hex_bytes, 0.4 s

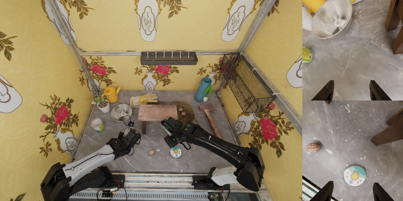R 110 747 302, -15 95 25, 80 -3 60, 58. L -175 777 343, -16 70 70, 93 34 -12, 52. Camera 890, -2 77 63, 100 2 0

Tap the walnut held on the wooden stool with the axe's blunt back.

78AD4885D722888A6D51B842B2E5B64C1510B1980B
